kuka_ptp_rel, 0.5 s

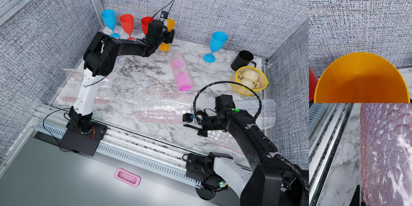R joints 11 66 30 -48 -45 -90, 139 -158 74, -6 70 -71, 98 18 9, 2. L joints -24 135 98 24 -17 -3, 631 78 159, 97 -12 -21, -12 -99 -1, 80. Camera -91 -80 710, 41 13 -90, 30 -95 0

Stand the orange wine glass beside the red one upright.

R: PTP_REL {A1 1.10, A2 0.00, A3 -1.65, A4 1.66, A5 0.75, A6 1.61}
R: GRIP(0.0)
L: PTP_REL {A1 0.03, A2 0.25, A3 0.07, A4 0.50, A5 -0.08, A6 0.01}
L: GRIP(66.1)
